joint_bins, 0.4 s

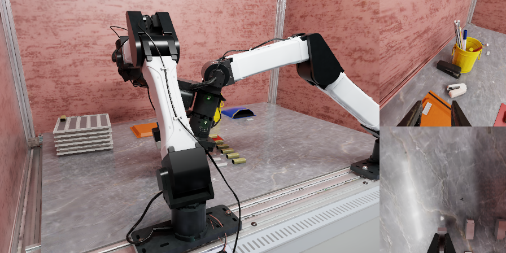R joints 67 144 128 -60 -5 -14, 198 206 35, 2 27 -96, 99 -14 -2, 9. L joints -3 129 108 -14 47 28, 580 137 186, 50 -77 -39, -84 -54 0, 37. Camera -370 485 360, 85 -42 -32, -44 -90 0

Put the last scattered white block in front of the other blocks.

128 128 128 128 128 128 8 128 128 128 128 128 128 104
